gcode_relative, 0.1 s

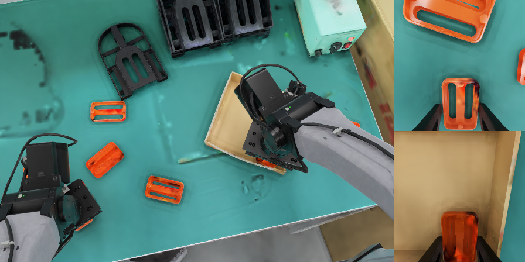R 266 -153 28, 13 -8 -99, -55 -83 0, 42. L 225 231 19, 14 7 -99, 42 -91 0, 48. Camera 81 31 822, 30 -6 -95, -21 -98 0

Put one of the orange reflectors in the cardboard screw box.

T1 G91 G1 X0.0 Y0.0 Z4.9 A0.0 B0.0 C0.5 S54.3
T2 G91 G1 X1.0 Y0.2 Z2.3 A0.0 B0.0 C0.0 S31.1
